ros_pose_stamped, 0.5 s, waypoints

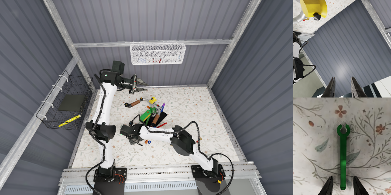R 218 151 16, 24 9 -97, 38 -93 0, 33. L 370 66 397, 4 -93 -36, 84 -16 53, 26. Camera -118 74 898, 64 -1 -77, -3 -100 -1
right_pose: {position: {x: 0.2181, y: 0.1514, z: 0.0155}, orientation: {x: -0.973, y: -0.191, z: -0.129, w: 0.023}}
right_gripper: {position: 0.0329}
left_pose: {position: {x: 0.3700, y: 0.0662, z: 0.3972}, orientation: {x: 0.719, y: 0.402, z: -0.253, w: 0.507}}
left_gripper: {position: 0.0262}

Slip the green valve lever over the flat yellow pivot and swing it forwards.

right_pose: {position: {x: 0.2174, y: 0.1514, z: 0.0180}, orientation: {x: -0.973, y: -0.191, z: -0.129, w: 0.024}}
right_gripper: {position: 0.0000}
left_pose: {position: {x: 0.3698, y: 0.0663, z: 0.3974}, orientation: {x: 0.719, y: 0.403, z: -0.254, w: 0.507}}
left_gripper: {position: 0.0254}
